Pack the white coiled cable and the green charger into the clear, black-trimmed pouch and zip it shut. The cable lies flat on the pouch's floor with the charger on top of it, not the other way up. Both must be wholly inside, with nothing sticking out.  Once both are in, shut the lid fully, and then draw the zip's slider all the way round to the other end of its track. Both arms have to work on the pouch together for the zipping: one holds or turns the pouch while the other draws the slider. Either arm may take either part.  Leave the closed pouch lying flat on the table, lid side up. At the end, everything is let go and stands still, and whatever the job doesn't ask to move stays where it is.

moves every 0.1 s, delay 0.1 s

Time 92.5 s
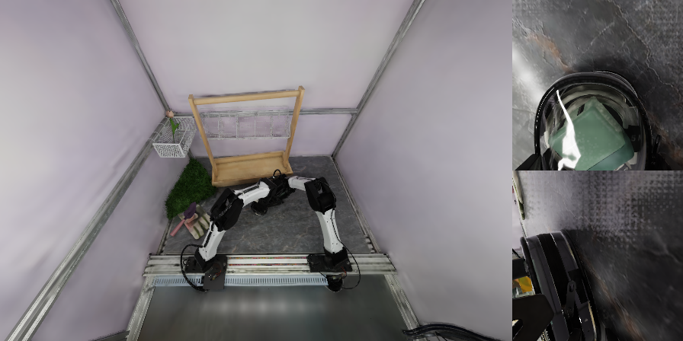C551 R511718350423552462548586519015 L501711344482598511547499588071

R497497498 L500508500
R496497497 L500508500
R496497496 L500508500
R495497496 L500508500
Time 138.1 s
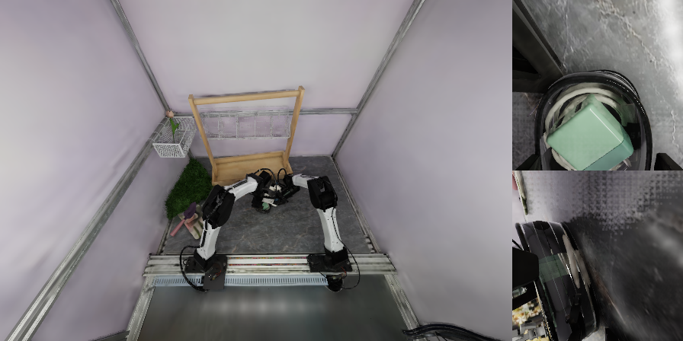C551 R520718351422549461547587515015 L505711349520598492467499406071

R529480505503511499500 L501498497500500500518
R530476507503513500500 L501498497500500500518
R528475508503514500500 L501497497500500500512
R527477507503514500500 L502495497
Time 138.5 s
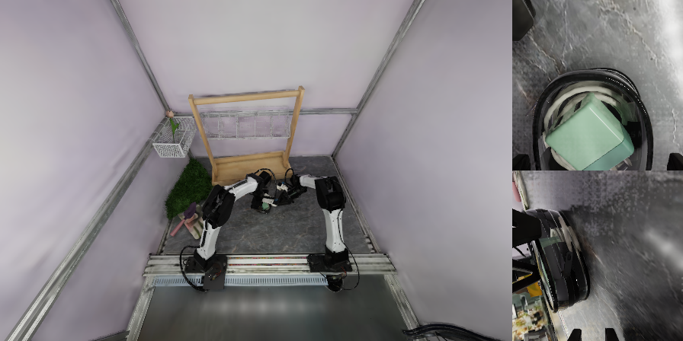C551 R530714352418550471549586511015 L505712349519598492467499406088

R522479506502511500500 L502489497
R518482505502510501500 L502483496
R514485504502508501500 L501472496
R511486501501506501500 L501460497501500497500
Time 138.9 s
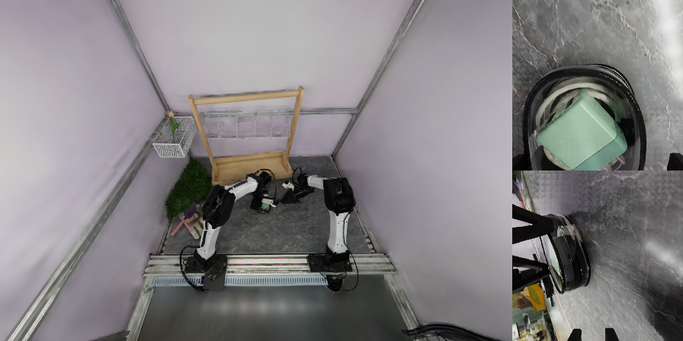C551 R535711353416551479551586507015 L503712348516598490467496406088

R507486503501504501500 L501448497503500496500
R504487502501503501500 L499440496503500496500
R503488501501503501500 L499439495504500495500
R503487501501503501500 L499442496504500495500
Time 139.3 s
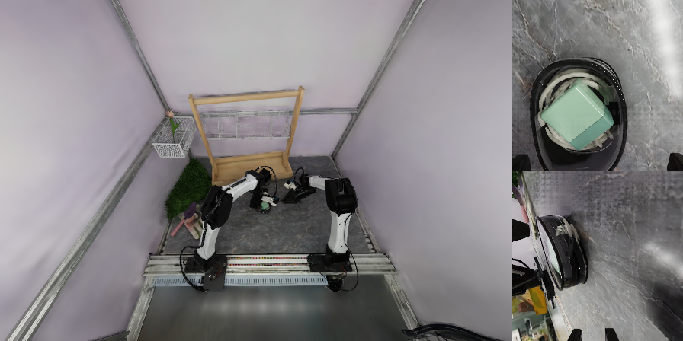C551 R536711353416551481551586506015 L503702348516598489467495406088

R503488501502503501500 L498453495503500496500
R503488501502502501500 L498461495502500496500
R503488501 L499469496502500496500
R503488501 L500472497503500496500
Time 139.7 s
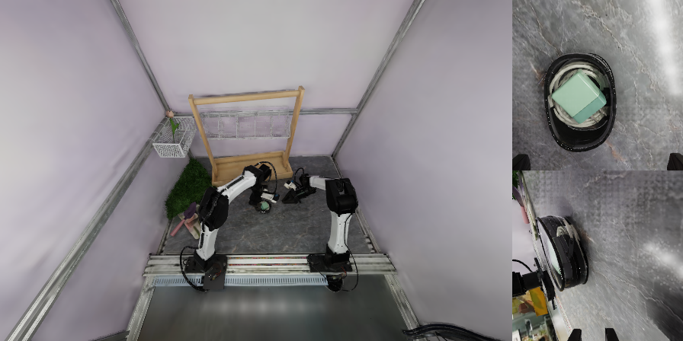C551 R536711353416551481551586506015 L502696347515598489467494406088

R503488501 L502474499504500495500
R503488501 L503474500504500495500
R503488501 L504474501505500494500
R503488501 L504475501505500494500
